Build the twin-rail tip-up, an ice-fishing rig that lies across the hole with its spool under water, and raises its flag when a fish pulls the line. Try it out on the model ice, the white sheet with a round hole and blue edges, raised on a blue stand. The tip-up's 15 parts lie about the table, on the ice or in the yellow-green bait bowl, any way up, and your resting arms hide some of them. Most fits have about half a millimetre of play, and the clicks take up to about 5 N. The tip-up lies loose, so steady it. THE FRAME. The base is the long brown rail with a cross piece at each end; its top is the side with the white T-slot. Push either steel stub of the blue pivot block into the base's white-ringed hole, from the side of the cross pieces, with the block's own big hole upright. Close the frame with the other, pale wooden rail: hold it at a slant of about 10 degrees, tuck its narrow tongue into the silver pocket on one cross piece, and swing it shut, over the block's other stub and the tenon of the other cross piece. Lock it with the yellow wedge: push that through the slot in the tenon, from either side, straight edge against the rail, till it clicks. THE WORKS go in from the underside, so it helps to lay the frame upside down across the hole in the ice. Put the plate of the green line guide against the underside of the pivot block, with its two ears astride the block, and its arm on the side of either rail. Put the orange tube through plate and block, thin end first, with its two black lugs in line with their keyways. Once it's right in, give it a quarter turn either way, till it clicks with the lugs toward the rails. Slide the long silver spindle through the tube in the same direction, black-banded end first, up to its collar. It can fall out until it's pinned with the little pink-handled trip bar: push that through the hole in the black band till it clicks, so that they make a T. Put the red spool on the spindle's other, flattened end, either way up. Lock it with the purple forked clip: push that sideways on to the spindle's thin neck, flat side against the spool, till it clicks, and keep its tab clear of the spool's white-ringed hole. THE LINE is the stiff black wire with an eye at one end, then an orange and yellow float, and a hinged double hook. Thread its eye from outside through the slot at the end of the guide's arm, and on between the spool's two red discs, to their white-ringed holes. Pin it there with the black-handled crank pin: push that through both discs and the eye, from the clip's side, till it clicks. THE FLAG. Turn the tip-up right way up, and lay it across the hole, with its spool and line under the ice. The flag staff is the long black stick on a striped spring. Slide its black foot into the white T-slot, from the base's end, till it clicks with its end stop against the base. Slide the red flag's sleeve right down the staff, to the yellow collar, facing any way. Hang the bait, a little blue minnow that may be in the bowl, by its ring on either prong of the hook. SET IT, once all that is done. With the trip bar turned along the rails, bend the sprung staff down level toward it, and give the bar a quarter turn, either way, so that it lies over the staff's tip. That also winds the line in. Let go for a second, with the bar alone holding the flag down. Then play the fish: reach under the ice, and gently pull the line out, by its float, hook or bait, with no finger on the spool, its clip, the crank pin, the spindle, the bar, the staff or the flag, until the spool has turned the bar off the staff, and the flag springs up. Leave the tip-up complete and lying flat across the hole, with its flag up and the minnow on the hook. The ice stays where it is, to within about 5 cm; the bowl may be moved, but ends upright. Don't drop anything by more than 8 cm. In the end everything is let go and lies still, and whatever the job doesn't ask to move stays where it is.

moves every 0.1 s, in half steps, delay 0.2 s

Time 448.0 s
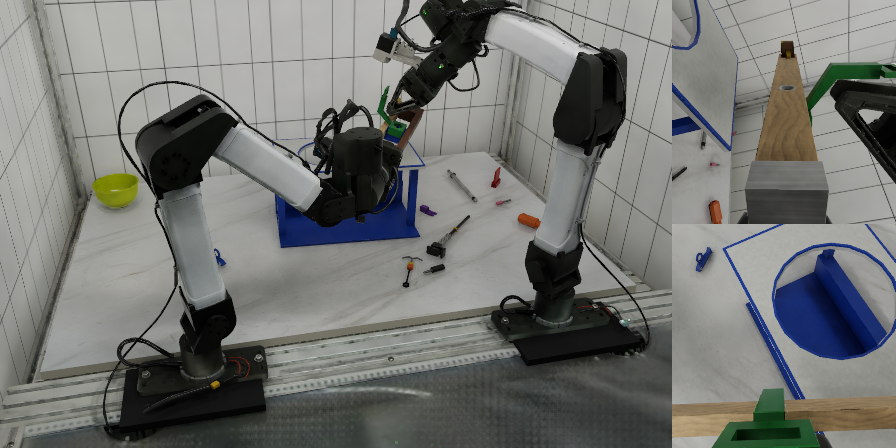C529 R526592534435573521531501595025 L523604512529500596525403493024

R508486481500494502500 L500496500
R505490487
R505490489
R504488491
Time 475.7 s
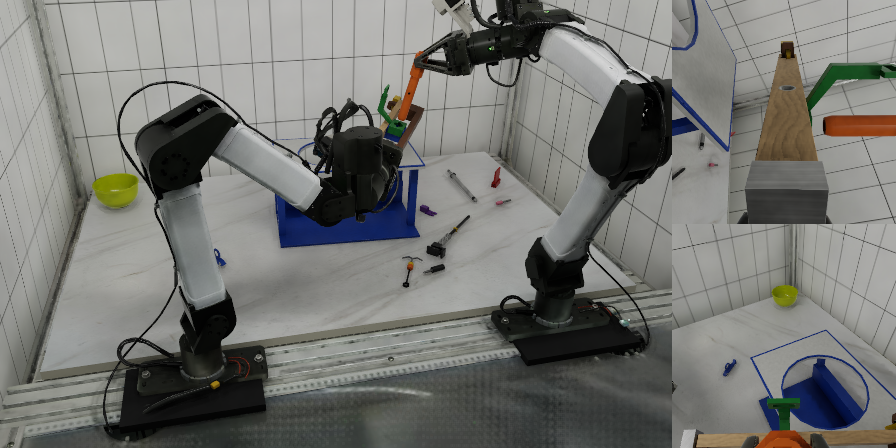C529 R536568530408528528530501595023 L523603512529500596525403492024

hold
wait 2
R498504502
R495510503
R491514502
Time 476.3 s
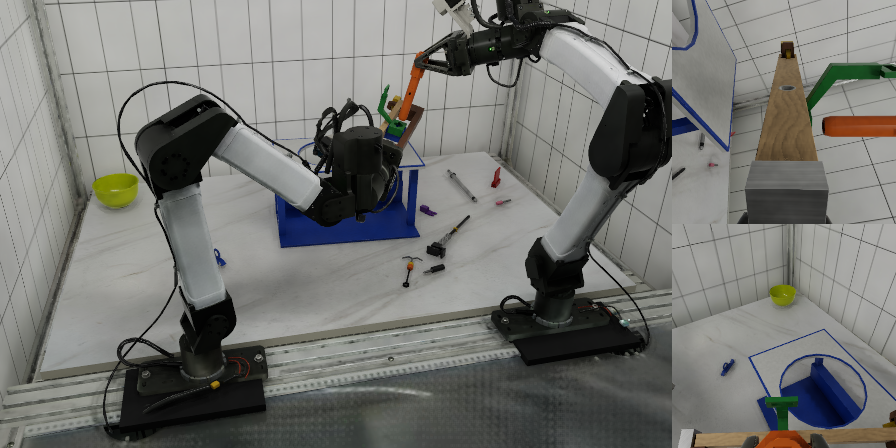C529 R536568530409528529531501595023 L523603512529500596525403492024

R491512502
R494504501
hold
R500496500
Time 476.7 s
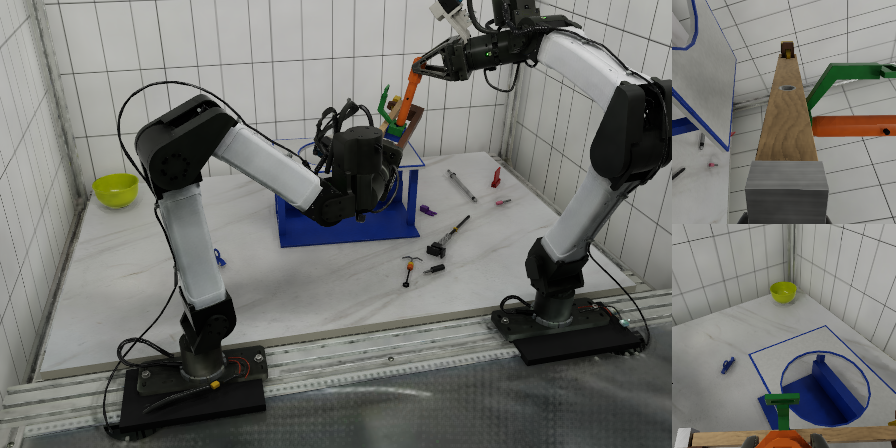C529 R535571530409529529530502595023 L523603512529500596525403492024

hold
hold
hold
hold
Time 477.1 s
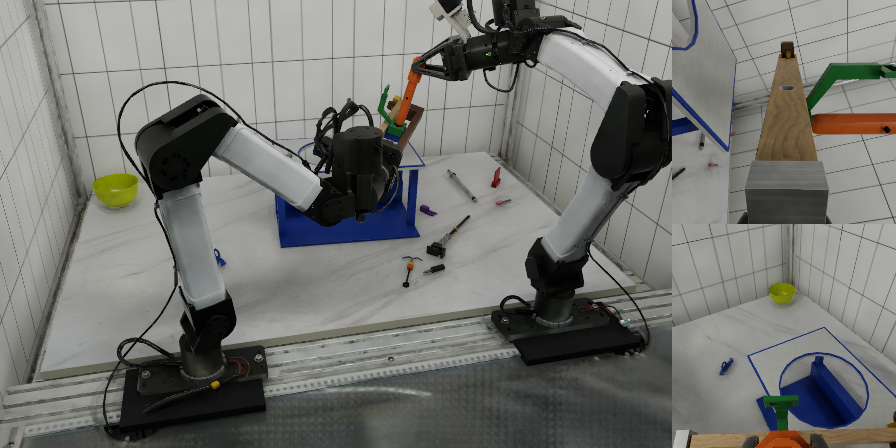C529 R535570531409528529531501595023 L523603512528500596525403492024

R498504500
R496512501
R494516501
R493516503
R493510503
R496506501
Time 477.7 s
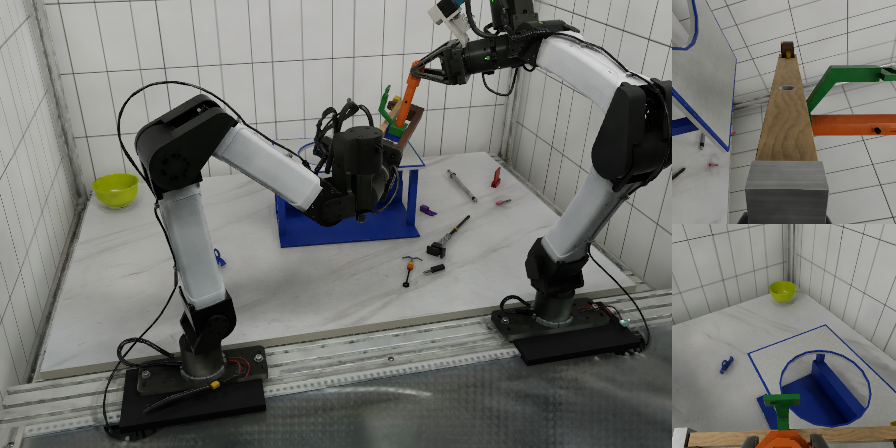C529 R534573531408528529530501595023 L523604512528500596525404493024

R498506502
R500506502 L502496500
R500506502 L502496500
R497506503 L504498501
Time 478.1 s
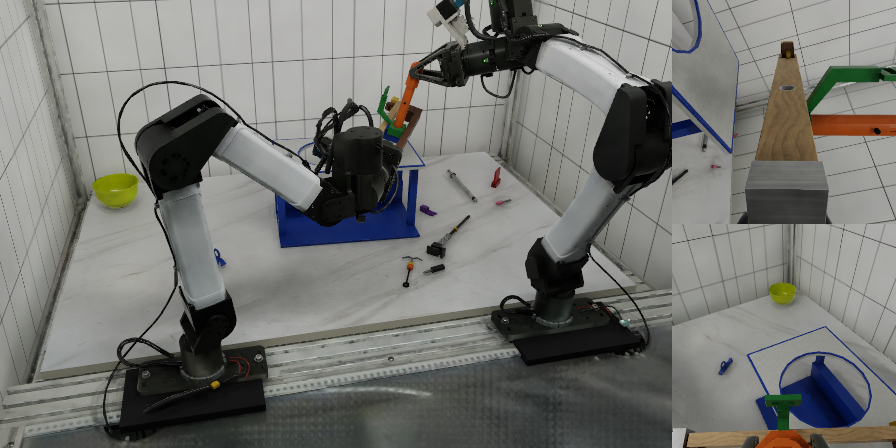C529 R534573530408528529530501595023 L523604512528500596525404493024

R497506503 L504498499
R497506503 L504498499
R498506502 L504498499
R498506502 L504498499
R500506502 L504498499
R500506502 L502496500
R500504502 L502496500
R500506502
R500504502
R500504502
R500504502
R500504502
R500504502
R500504502
R500504502
R500504502
R500504502
hold
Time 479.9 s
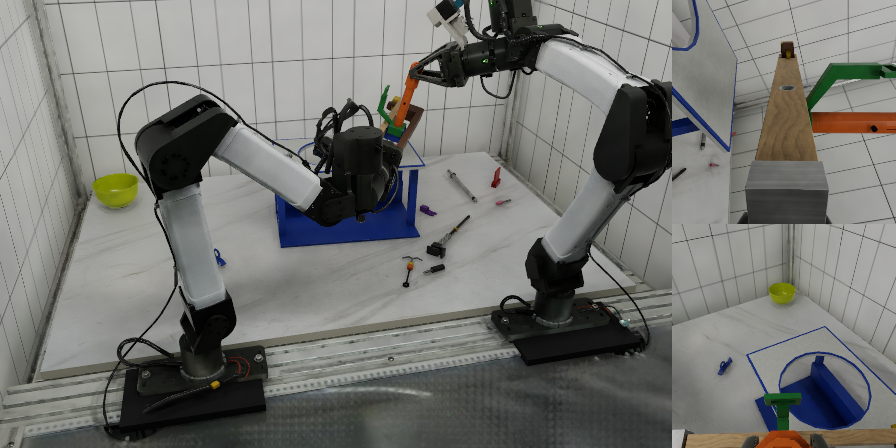C529 R534573531408528529530501595023 L523603512528500596525403492024

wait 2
R504506499 L502492500501502496490
R506510499498498500490 L502484498504502493490
R506514499496498499490 L505476497504504491490
R505516497494498499490 L503470497507504487490
R503524497494498499490 L500468498507502487490
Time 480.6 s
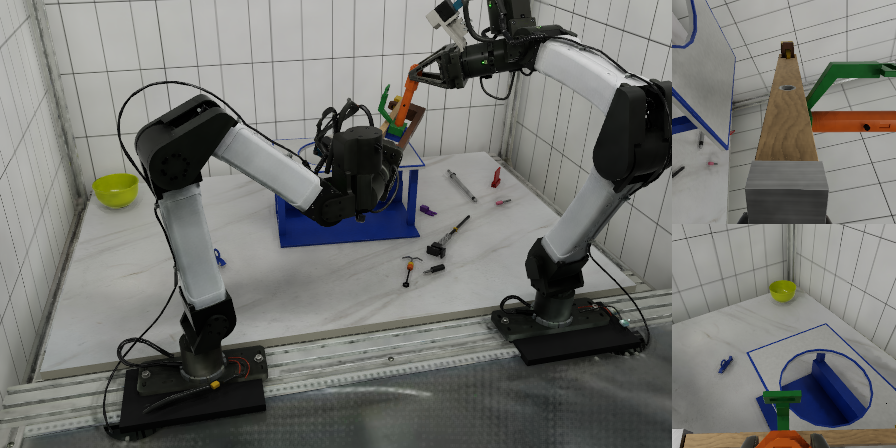C529 R534574531409529529530502595023 L524603512530499595524403491024

R500534498493498496490 L501462496507502485490
R498540498493498496490 L501462496507502485490
R497540497493498496490 L500464498507502485490
R497536497 L498464500507500485490
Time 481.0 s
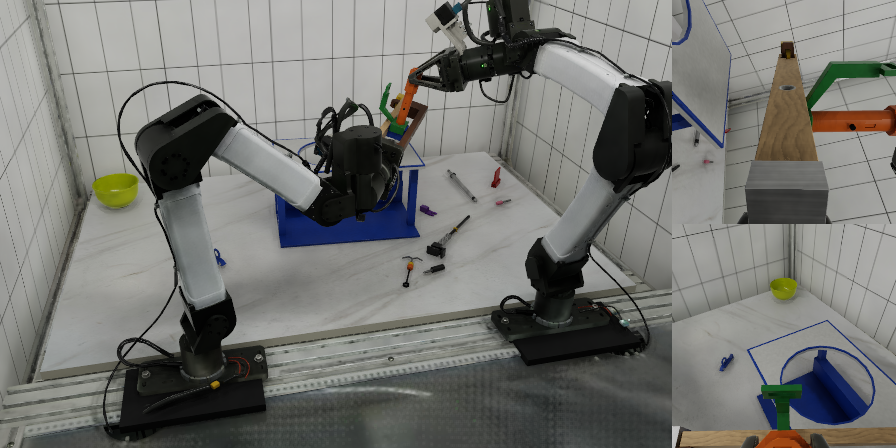C529 R533577531409529528530503595023 L524602512531498595523403491024

R498532500 L496464499507498487490
R496532499 L496464499507498487490
R496532499 L494464499507498487490
R498526498 L494464499507498487490
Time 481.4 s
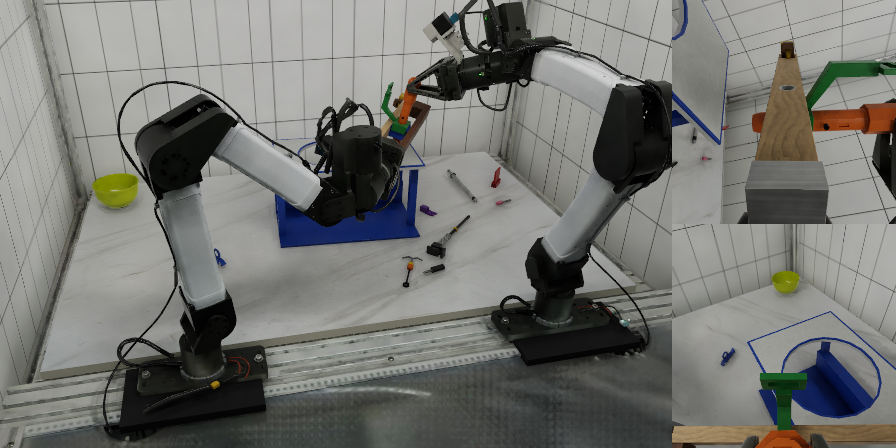C529 R533581531409530527530504595023 L525602512532498595523403491024

R500518498 L494464499507498485490
R501506496500502500490 L494474501505498489490
R501498496502502500490 L493480503504496493490
R501498496 L493482503503496495490
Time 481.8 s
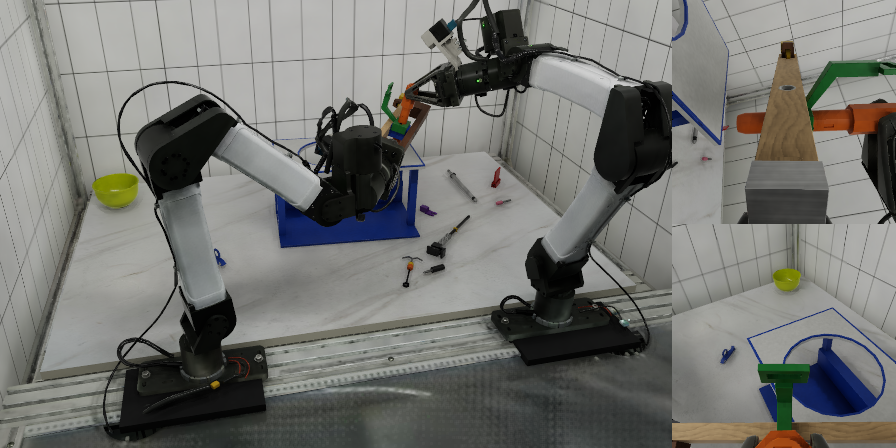C529 R532583532408530527529504596023 L525602512532498595523403491024

R501494496504500501490 L493488503501496496490
R501490496506500501490 L491494502500496498490
R501486496507500504490 L491498502500496500490
R501484496507500504490 L491504502498494502490
R501480496509500504490 L491508502497494503490
R501480496509500504490 L491508502497494503490
R501480496509500504490 L491508502497494503490
R501480496509500504490 L493508503497496503490
R501480496509500504490 L493508503497496503490
R501480496509500504490 L493508503497494503490
R501482496507500504490 L491510502497494503490
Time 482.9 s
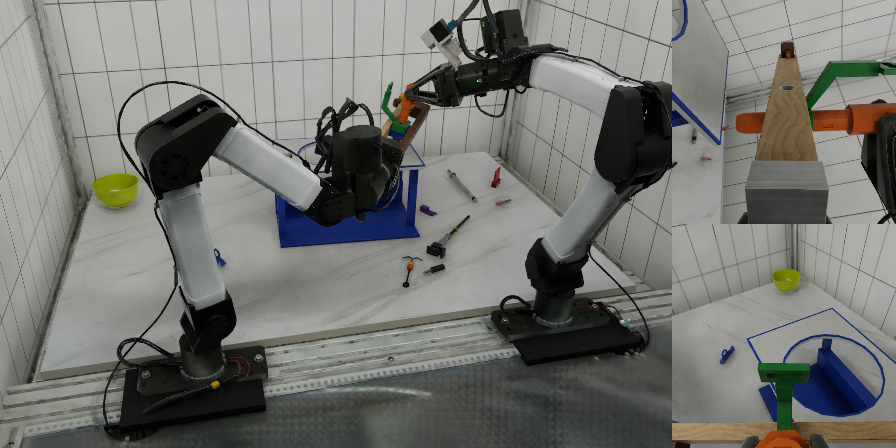C529 R532583531408530527529504596023 L525602512531498595523403491024

R500486498505500503490 L491512502497494505490
R498492500 L491516502494494507490
R498494500 L491518502494496507490
R498494500 L491518502494496507490
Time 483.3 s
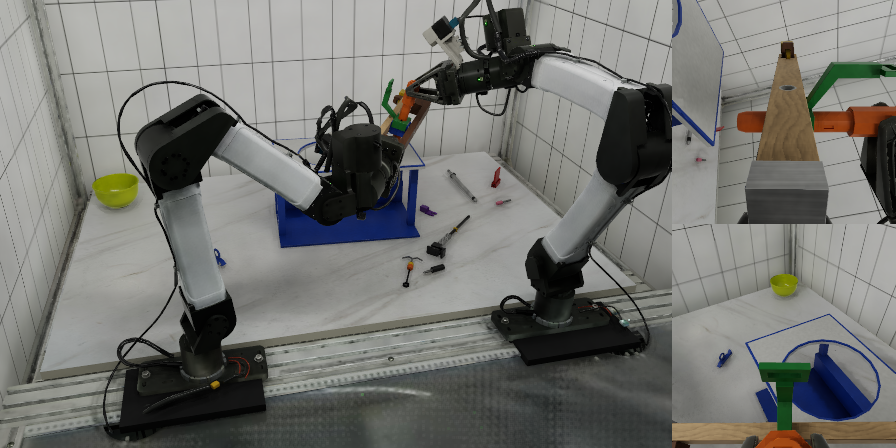C529 R533582531408528528530502595023 L525601512531497595521403490024

R500496500 L491518502494496507490
L492520500494496507490
L492520500494496507490
R500496500 L494520501494496507490
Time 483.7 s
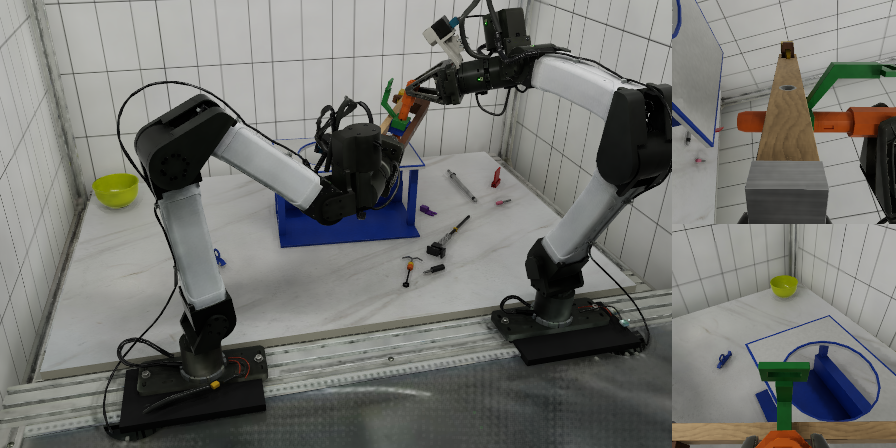C529 R532581531408528528530501595023 L525601512531497595521403490024

R500496500 L493520503494496507490
R500496500 L494520501494496507490
L494520501494496507490
R500496500 L494520501494496507490
R500496500 L493520503494496507490
R500496500 L493518503494496507490
L493518503496496507490
L496518501496496507490
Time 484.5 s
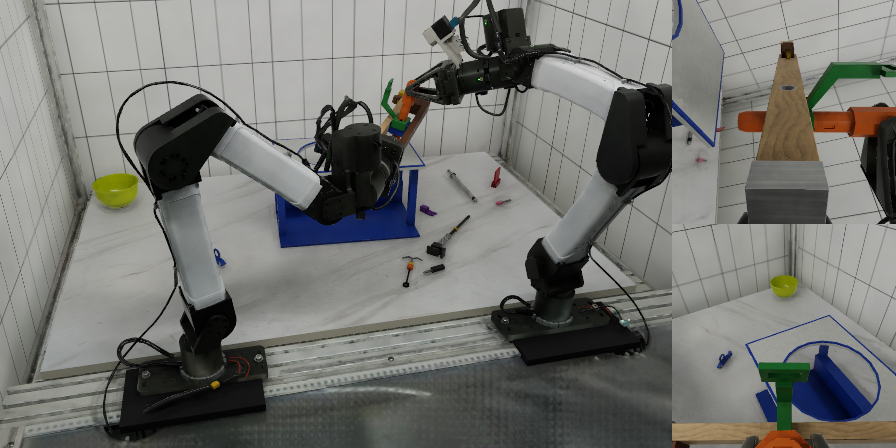C529 R532581531408528528530502595023 L525601512531497595522403490024

L496518501497496505490
L496518501497496505490
L493518503496496507490
R498502500 L493518503497496505490
R496508501 L493518503497496505490
R494514501502500498490 L496518501497496505490
R493516503 L496518501496496507490
R493520503 L498516502497498505490
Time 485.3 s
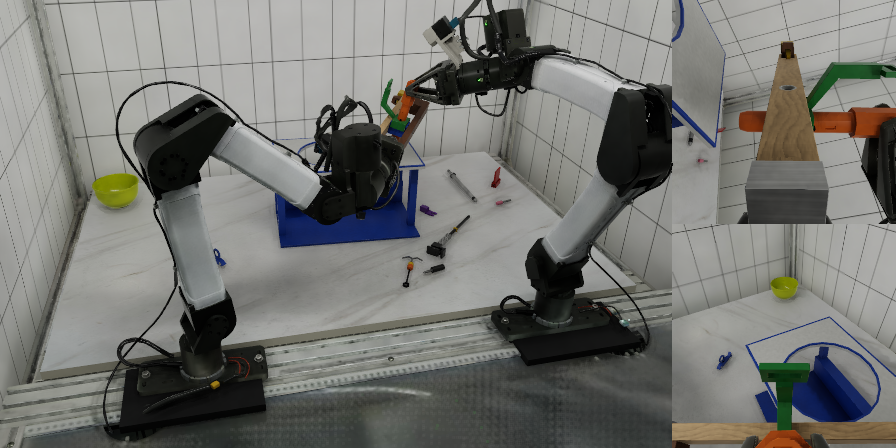C529 R532582531408527528529501596023 L524601512530498595522403491024

R495526503 L498516502497498505490
R495528503 L498514500
R495530503497504495490 L500512500
R495532505497504495490 L500510500
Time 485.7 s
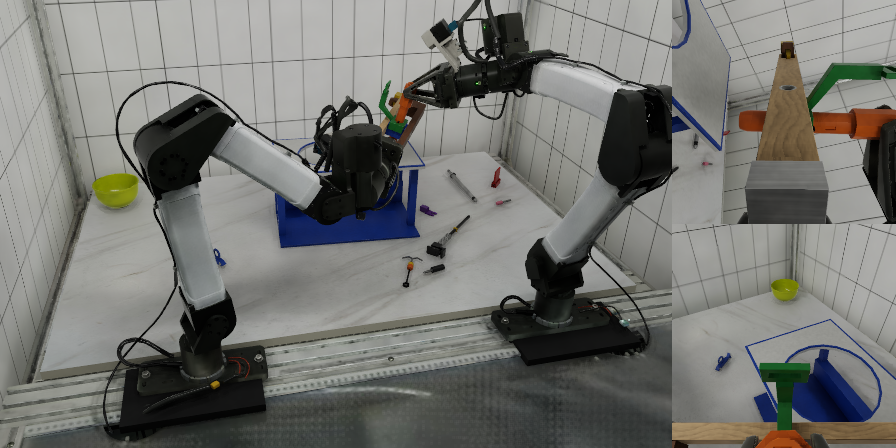C529 R531583531407526528529499596023 L524602512529499596524403492024

R495534505495504495490 L500508500
R495534505493504494490 L502506500
R494538507493504494490 L502504500
R496542507491504494490
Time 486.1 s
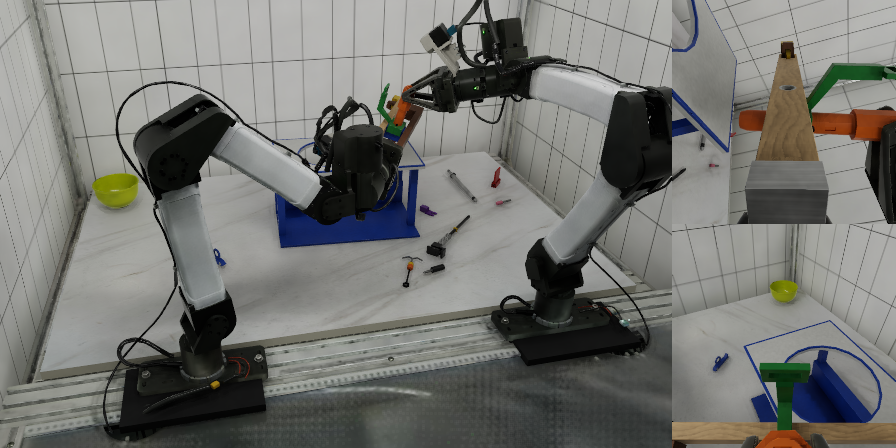C529 R531584531407525528529497596023 L523603512528500596525404493024

R496542507491504494490 L504500499
R496544507490504492490 L507498497
R494548507490504492490 L505496497
R496548507490504492490 L505496497501504496490
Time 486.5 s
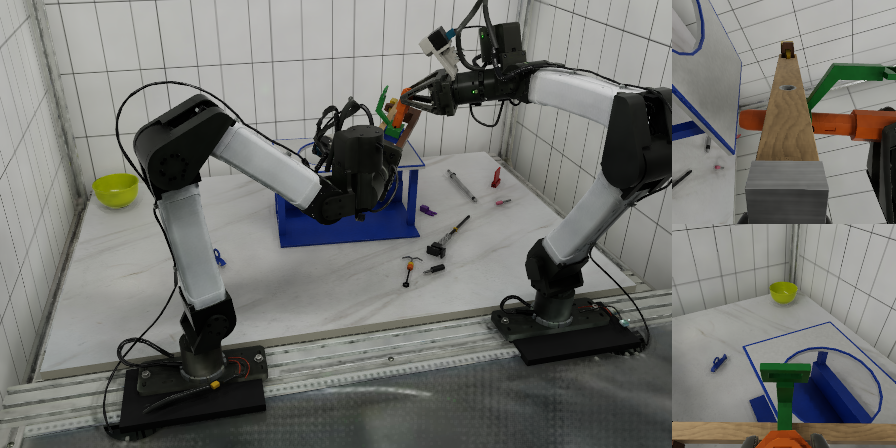C529 R530585531407524528528496596023 L523604512527501596527404494024

R500500500500500500490 L507494497503504495490
R500500500 L507492497503504495490
L509492496504504493490
L509494498503504495490
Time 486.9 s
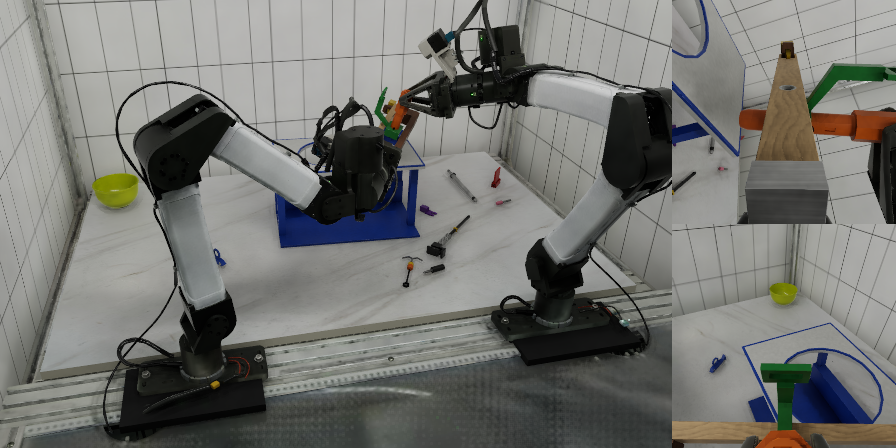C529 R530586531407523528528495596023 L522604513526502596528404494024

R500504502 L507494497503504495490
R500504502 L509494498503506495490
R500504502 L509494496503506495490
R500504502 L507494497503504495490
R500504502 L509494498503504495490
R509506504489502495490 L509486496504506491490
R517506508481504492490 L512478494507508487490
R515514505480504489490 L512472494507508485490
R510526502479502491490 L510468494509508486490
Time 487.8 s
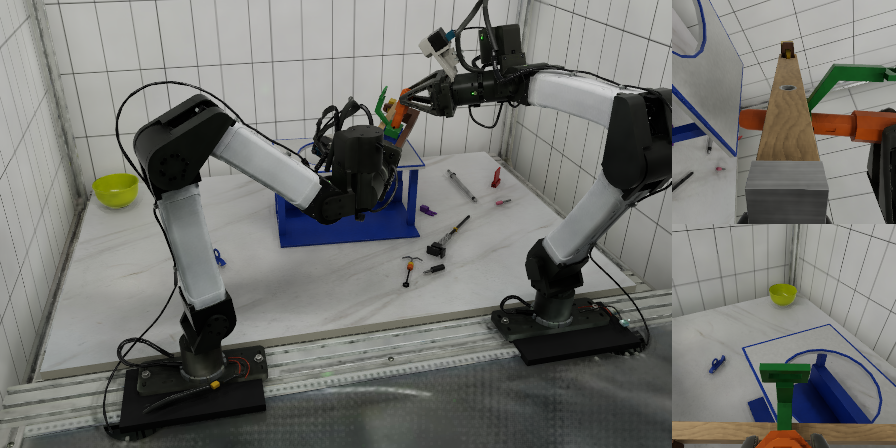C529 R530585531407523529528495596023 L522604513527501596527404494024

R506544501481502492490 L508468494509506486490
R502556502481502492490 L508462494510506484490
R502562502482500490490 L508462494510506484490
R499570504482500490490 L508464494510506484490
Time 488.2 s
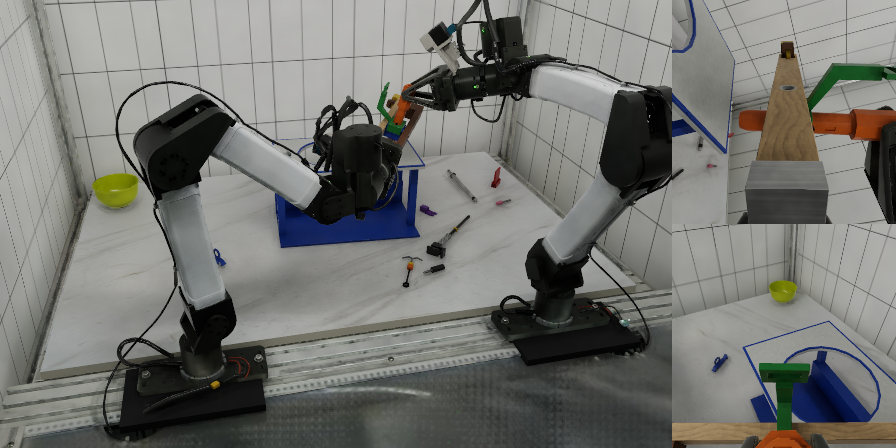C529 R531583531407525529529497596023 L523602512528500596525403492024

R501568504482502490490 L508464494510506484490
R501568504482502490490 L508462494510506484490
R503558505483504492490 L508470494507506485490
R503552505483502492490 L507476495507506487490
R503550505485502493490 L507476495507506489490
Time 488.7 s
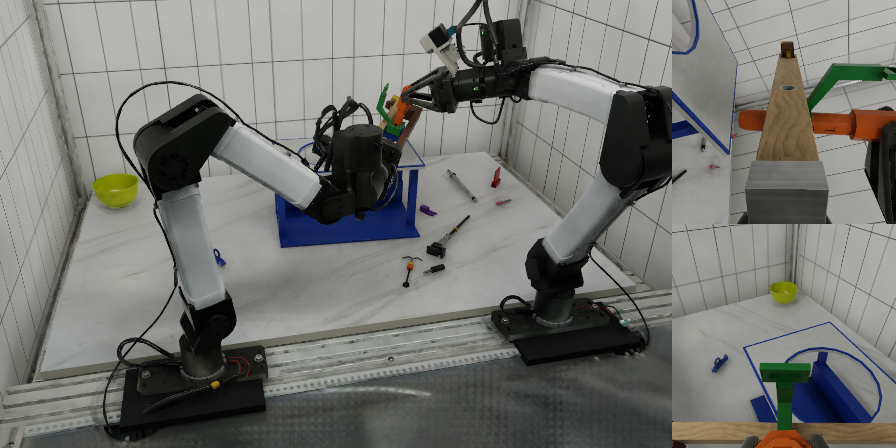C529 R530584531407524528528497596023 L523603512528500596526404493024

R503544505485502493490 L507482495506504491490
R503540505487502493490 L505488495504504493490
R503538505489502493490 L505490497503504495490
R503534505491502494490 L505496497501502496490
R503530505491502496490 L503500497500502498490
R503532505491502496490 L503502497
R503532505491502496490 L505500497
R503532505491502494490 L503500497
R503532505491502494490 L503500497
R501530504491502496490 L505502497
R503530505491502496490 L505502497
R503532505491502496490 L503500497
R503532505491502494490 L503500497
R501530504491502494490 L505502497
R503532505491502496490 L505500497
R503530505491502496490 L503500497
R503530505491502496490 L503502497
R503532505491502494490 L505500497
R503532505491502494490 L505502497
R503530505491502496490 L503500497
R503530505491502496490 L505502497
R503532505491502496490 L503500497
R501532504491502494490 L503500497
R501532504491502494490 L503500497
R503530505491502496490 L503500497
R503530507491502496490 L503500497
R503530505491502496490 L503502497
R501532504491502494490 L502500498
R501532504491502494490 L502500498
R503530507491502496490 L502500498
R503532507491502496490 L502500498
R501532506491502496490 L503502497
R498532508491500496490 L502500498
R498532508493500496490 L502500498
R496536509493500496490
R496542509493500496490 L502500498
R496544509491500496490 L505500497
R494546509491502496490 L504498499
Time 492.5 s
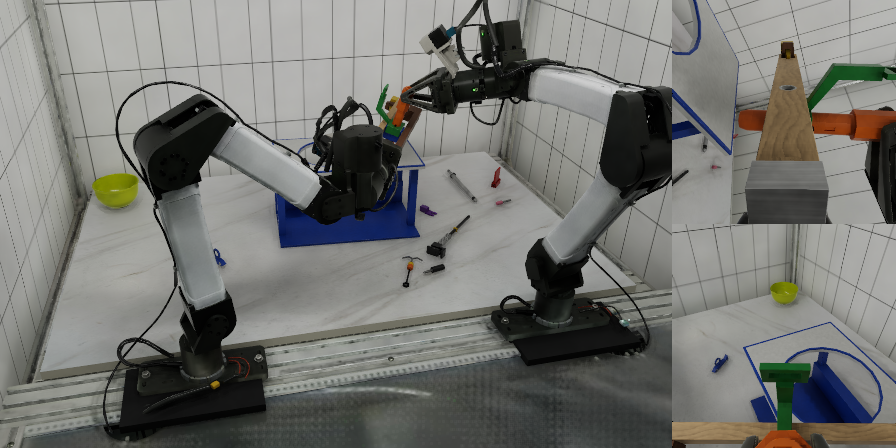C529 R530585531407524528528497596023 L523603512527501596526404493024

R493550511491502496490 L504496499
R493550511491502494490 L507496497
R494552509491502494490 L507492497
R494554509491502494490 L509490498503504495490
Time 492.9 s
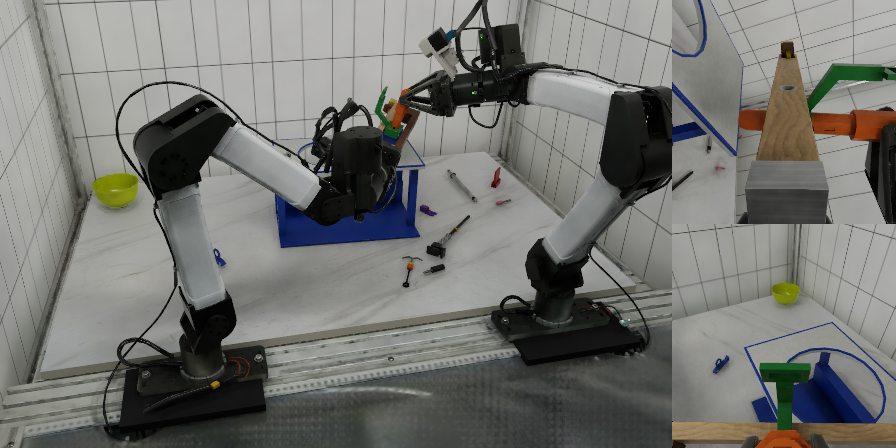C529 R530586531407523527527498596023 L522605513527502596527404494024

R494554509491502494490 L509490498503504495490
R496552509489502493490 L511486496503504495490
R498548510490502492490 L513482497504506493490
R498546510490502492490 L513482497504506493490
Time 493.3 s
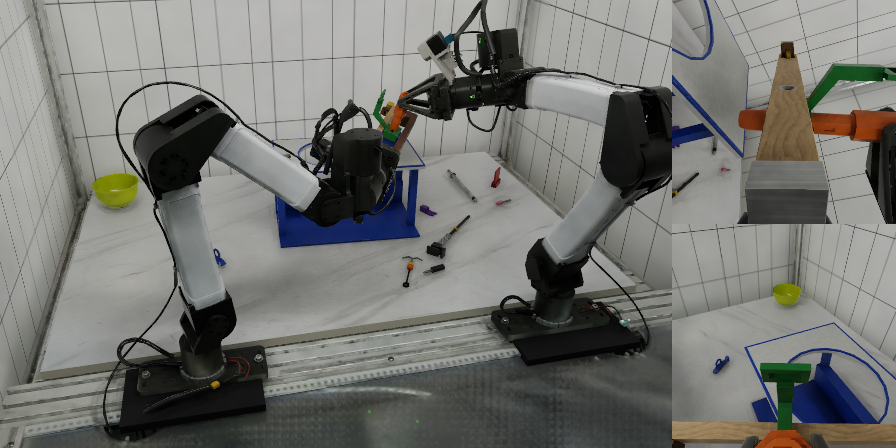C529 R529587531406522527527497596023 L521606513526502597528404495024

R498546510490502492490 L513482497504506493490
R498546508490502492490 L513482497504506493490
R498546508490504492490 L513482497504506493490
R498546508490504492490 L513482497504506493490
R498546510490504492490 L513482497504506493490
R498546510490504492490 L513482497504506493490
R498546510490504492490 L513482497504506493490
R498546508490504492490 L513484497504506493490
R500500500500500500490 L513484497504506493490
R500500500 L511482496504504493490
L511482496503506495490
L511482496503506495490
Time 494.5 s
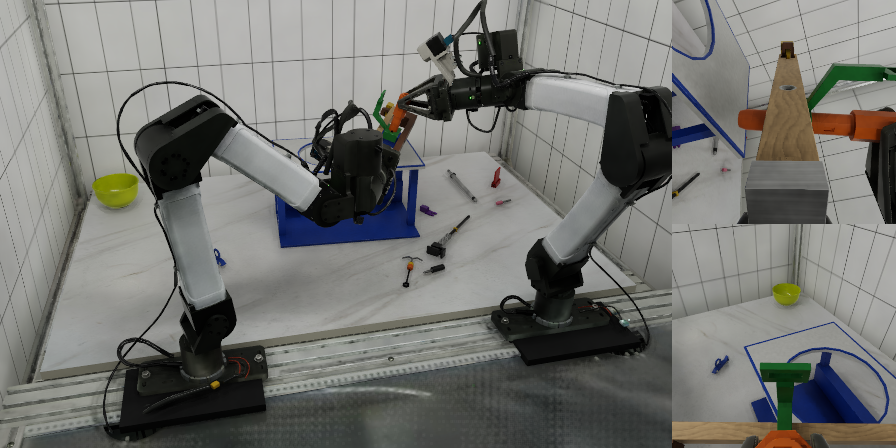C529 R529588531406522527527497596023 L522606513526502597528404495024

L511482496503506495490
L511482496503506495490
L511482496503506495490
L511482496503506495490
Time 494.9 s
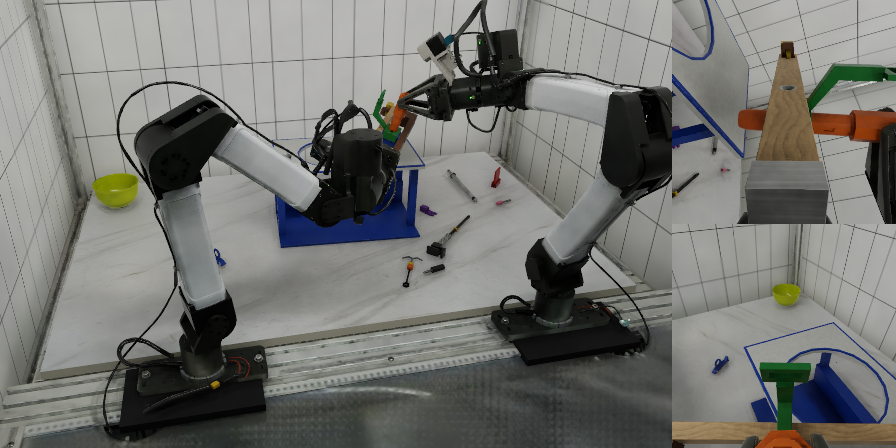C529 R529587531406522527527497596023 L522606513526502597528404495024

L511484496503504495490
L511484496503504495490
L511484496503504495490
L511484498503504495490
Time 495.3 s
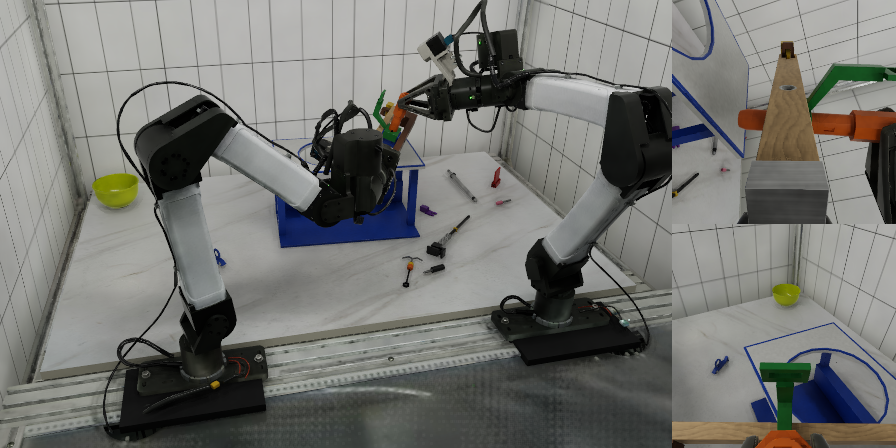C529 R529587531406522527527497596023 L522606513526502597528404495024

L511484496503504495490
L509484496503504495490
R502504500501500504490 L509484498503504495490
R506506499502500511490 L509484498503504495490
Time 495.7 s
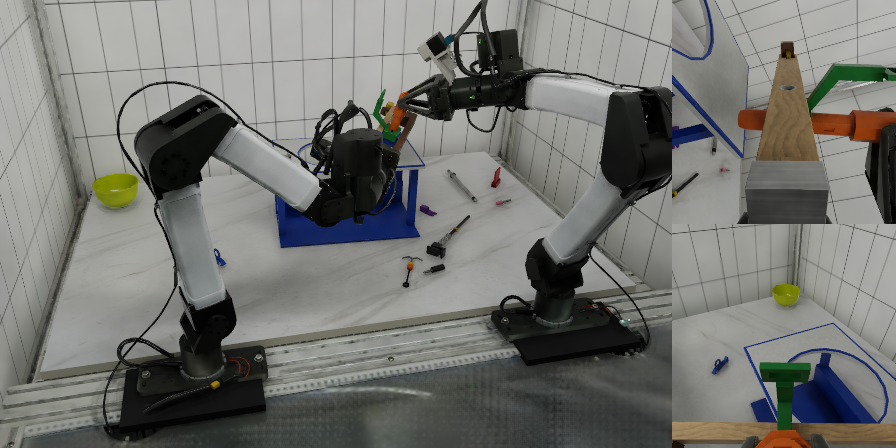C529 R529587531406522527527497596023 L522606513526502597528404495024

R504508499501512506490 L509486498501504494490
R498508500498522502490 L511486496501504494490
R491508502495518493490 L509486498502504492490
R488510506493512486490 L507486497502504492490
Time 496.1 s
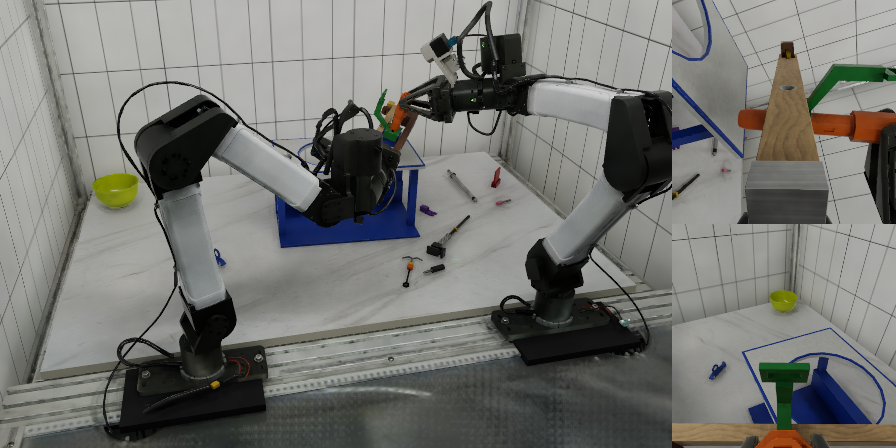C529 R530587531406519530530496595023 L522605513526502596529405494024

R490516508489496485490 L507492495499504494490
R492520508489482483490 L509494496499504496490
R497524503492470490490 L510498494
R502526498495464497490 L512500494500506500490
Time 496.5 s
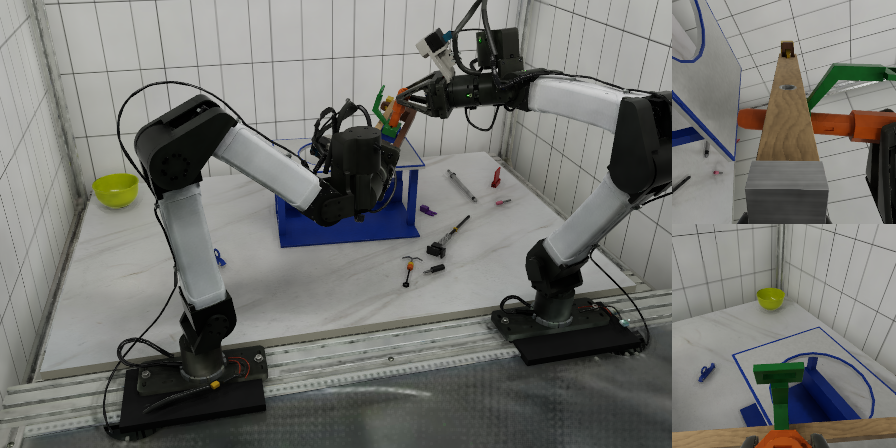C529 R528585531408522533533495594023 L521604513525500597525403493024

R506528493497472503490 L512500494500506502490
R508528492500482508490 L512500492500506500490
R507524489500500510490 L510498492500506500490
R504524491500516510490 L510496494
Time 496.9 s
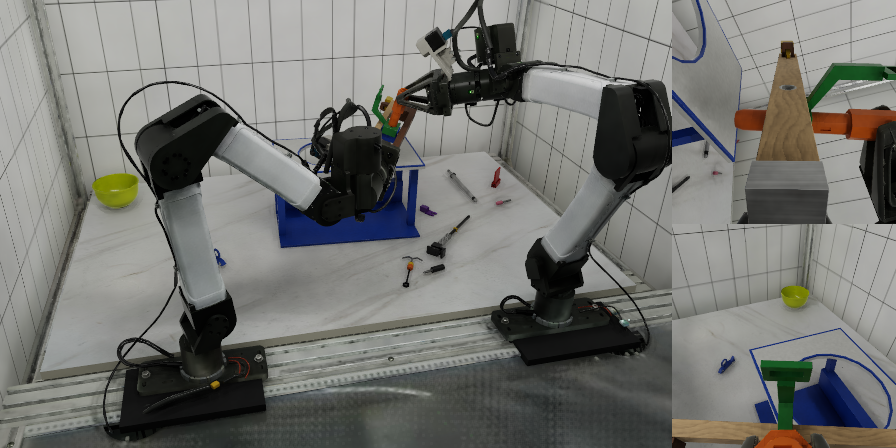C529 R528586532405522521521496598023 L521604513525500597526404494024

R500516498496516501490 L508492494501506496490
R491512502492510492490 L505488495500504492490
R490512506490504490490 L503490495500502492490
R491514502490502492490 L505490495499504494490
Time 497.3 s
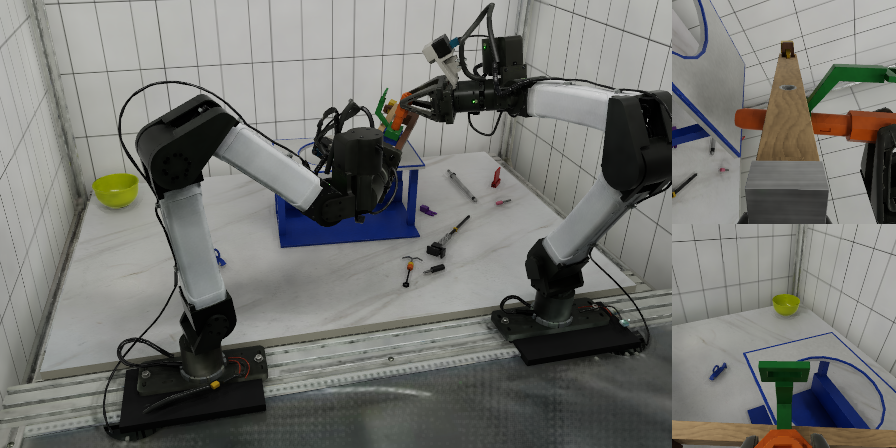C529 R530587531405517527526494596023 L522605513527501596529404493024

R496516501491500494490 L505492495
R496518499493500494490 L505494495
R496518499493500494490 L505494495
R496518499493500494490 L507494495
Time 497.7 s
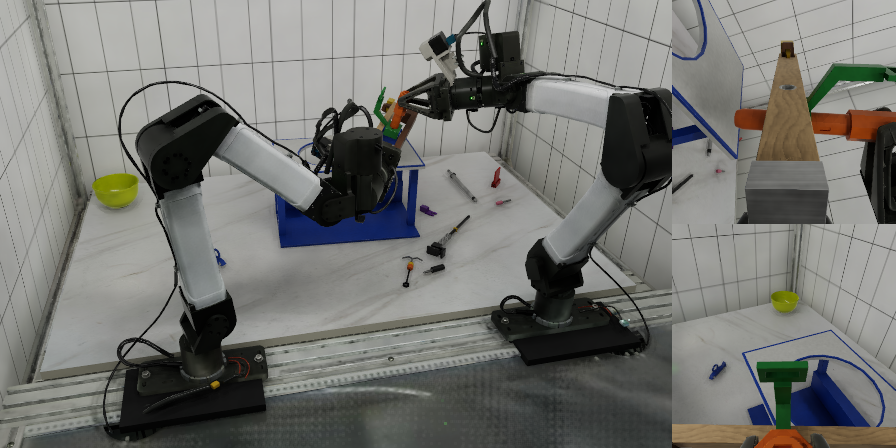C529 R529586532406519528527495596023 L522604513526501597527404494024

R496518499493500494490 L507494495
R496518499493500494490 L507492495
R498520502491500494490 L505494495
R499524504489498493490 L505494495
R501526504487498493490 L505494495
R501528506487496493490 L505494495
R501534506487498493490 L508494494
R499540506489498493490 L508494494
R499542506489498493490 L508492494
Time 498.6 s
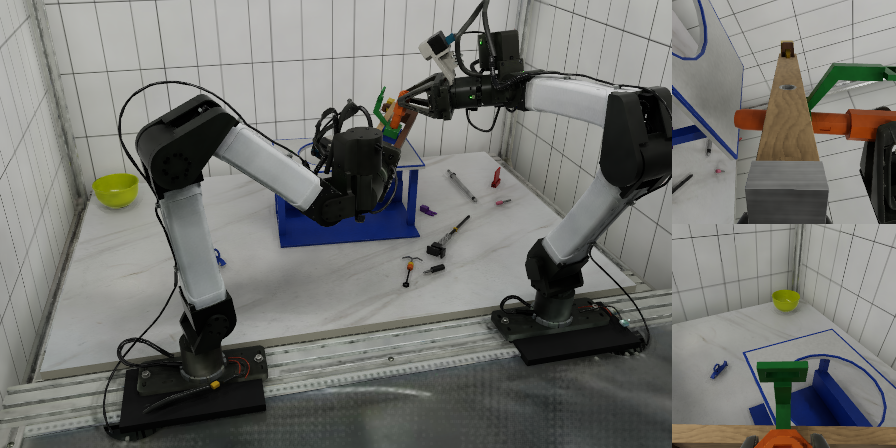C529 R529587532406520526526496596023 L522605513526501597527404494024

R497548505489500493490 L508492494
R494552507489500493490 L508492494
R494554507489500493490 L508492494
R495552505489500493490 L508490494501504496490
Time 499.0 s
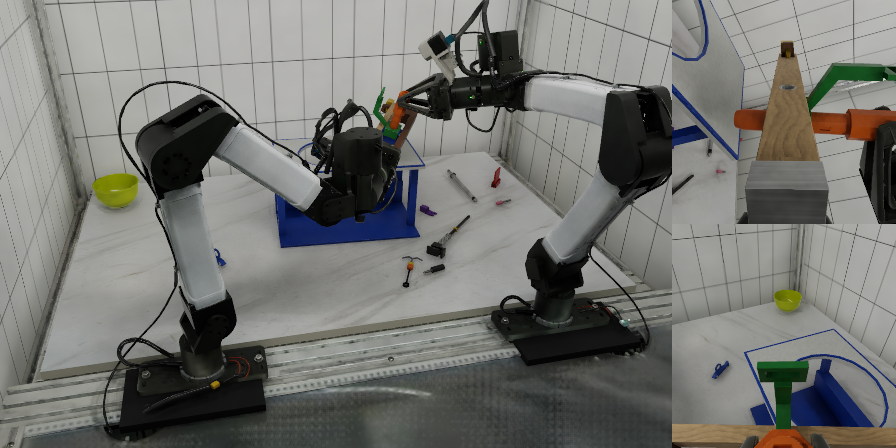C529 R529587532405519526526496597023 L522605513526501597527404494024

R495548505489500493490 L508488494501506496490
R497546505487500493490 L508488494501506496490
R497546505488500491490 L510488492501506494490
R497546505488500491490 L510488492501506494490
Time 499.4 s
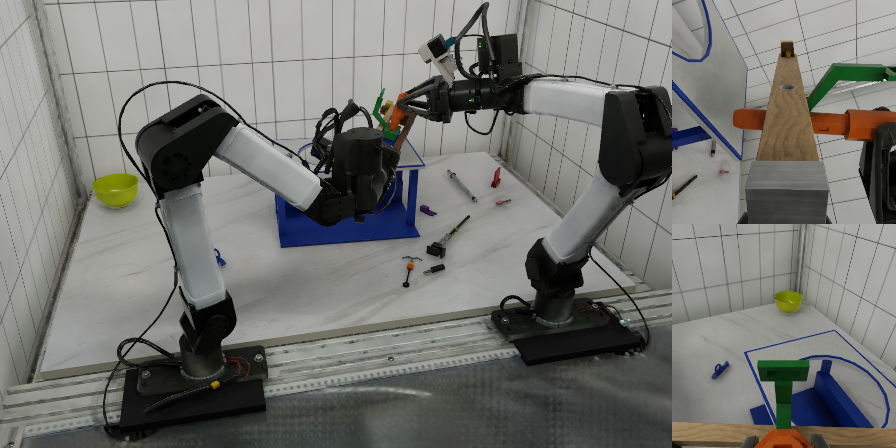C529 R529588532405518525525495597023 L522605513525502597528404495024

R497546505488500491490 L510486492501506494490
R497546505488502491490 L510486492501506494490
R497546505488502491490 L510486492503506495490
R497544505488502491490 L510486492503506495490
R497544505488502491490 L510486492503506495490
R497546505488502491490 L510486492501506494490
R497546505488502491490 L510486492501506494490
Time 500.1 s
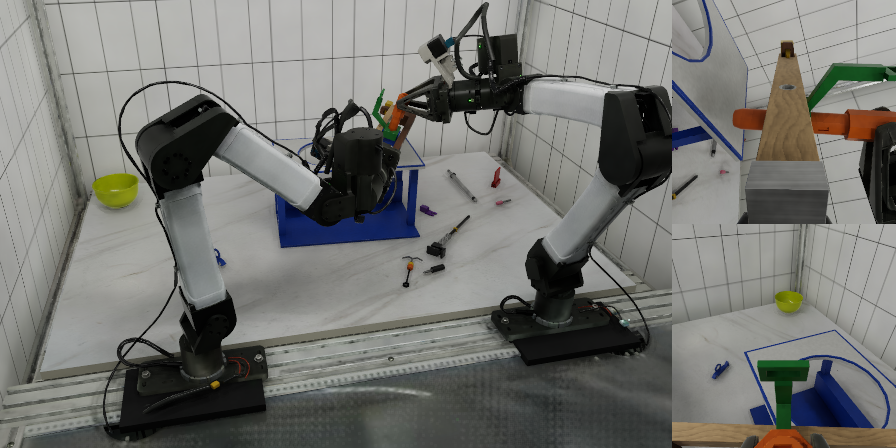C529 R529588532405519525525495597023 L522605513525502597528404495024

R497546505488502491490 L510486492501506494490
R497546505488502491490 L510486492503506495490
R497544505488502491490 L510486492503506495490
R497546505488502491490 L510486492503506495490
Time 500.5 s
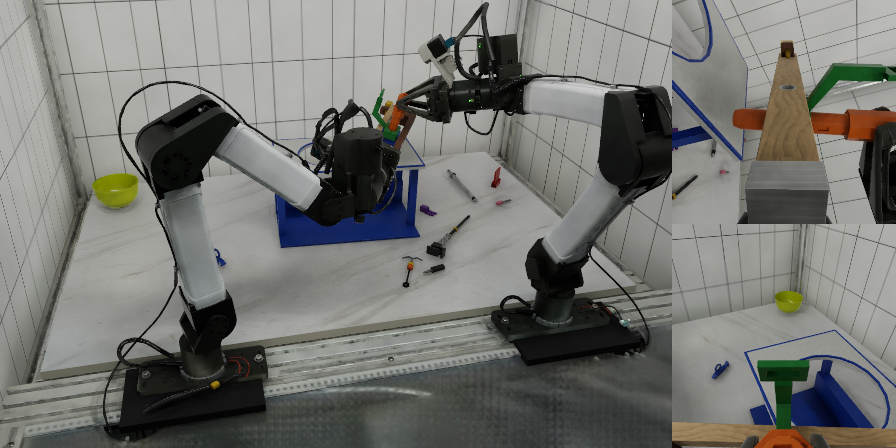C529 R529588532405519525525495597023 L522605513525502597528404495024

R497546505488502491490 L510486492501506494490
R497546505488502491490 L510486492501506494490
R510522500485502493490 L512474490504508491490
R524500495485504495490 L513464489507508485490
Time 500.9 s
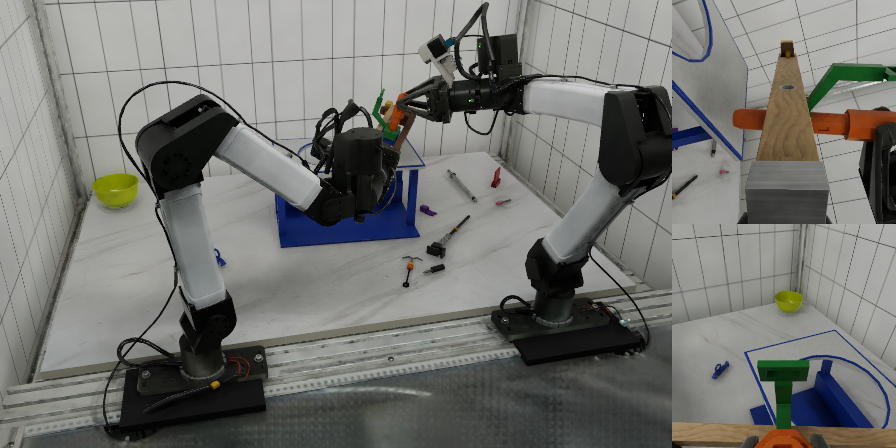C529 R529588532405519525525495597023 L522605513525502597528404495024

R522508495481504494490 L515452487510510482490
R518520494479502491490 L515444487513510478490
R507542495479502491490 L511442488513510478490
R502560498477502491490 L508436490514510474490
R500568500477502491490 L507438489514508476490
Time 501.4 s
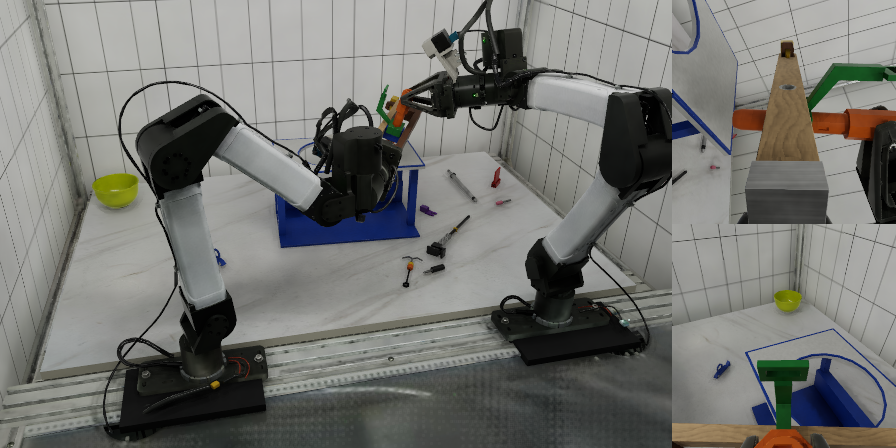C529 R530586531405520526526497596023 L523604513528500596525404492024

R502576502477502491490 L507438489514508476490
R500574502476502488490 L507438489514508474490
R499574504474502488490 L507438489512508474490
R500562502477502491490 L506452491509506477490
